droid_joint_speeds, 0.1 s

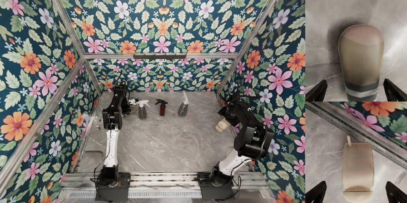R joints -18 101 80 -53 14 39, 352 -468 130, 18 -31 -93, -86 -52 1, 89. L joints -1 151 143 -80 2 65, 508 291 39, 2 -2 -100, -92 -39 -1, 88. Camera -113 69 903, 64 0 -77, -1 -100 0

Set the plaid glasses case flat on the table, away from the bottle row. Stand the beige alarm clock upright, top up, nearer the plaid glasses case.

[-0.04, 0.13, -0.16, 0.27, -0.01, -0.04, 0.03, -0.01, 0.00, -0.33, 0.31, 0.00, -0.03, 0.04]
